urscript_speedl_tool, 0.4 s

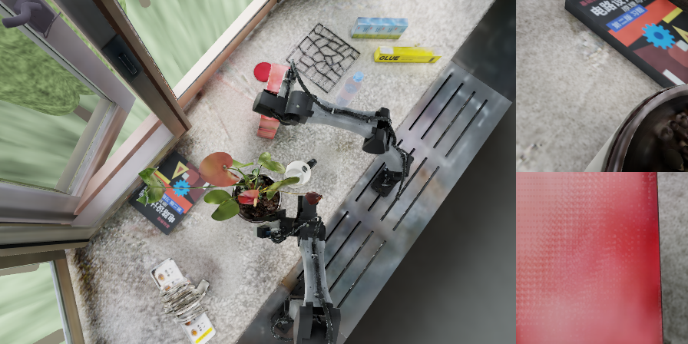R 71 978 443, -10 77 63, 95 25 -16, 92. L 4 1013 19, -86 50 9, -3 -22 97, 32. Camera 1168, 0 98 19, 100 0 0

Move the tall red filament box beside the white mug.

speedl(in_tool([0.000, 0.000, 0.000, 0.00, 0.00, 0.00]), a=5) # right
rq_move(0) # right
speedl(in_tool([0.003, -0.001, -0.001, 0.00, 0.01, 0.00]), a=5) # left
rq_move(167) # left
